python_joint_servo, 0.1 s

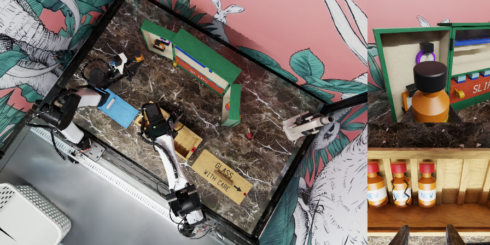R joints 54 114 99 -73 2 57, 239 1 116, 6 -1 -100, -8 -100 0, 37. L joints 5 104 31 77 28 -1, 439 257 173, 91 -41 5, -41 -91 1, 31. Camera 203 -116 1229, 10 7 -99, 53 -85 0
right.servo_j([0.936, 1.986, 1.733, -1.281, 0.043, 1.001])
right.gripper.move(0.037)
left.servo_j([0.083, 1.807, 0.537, 1.339, 0.491, -0.018])
left.gripper.move(0.031)

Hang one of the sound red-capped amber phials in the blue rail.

right.servo_j([0.932, 1.991, 1.701, -1.236, 0.045, 1.000])
right.gripper.move(0.038)
left.gripper.move(0.021)
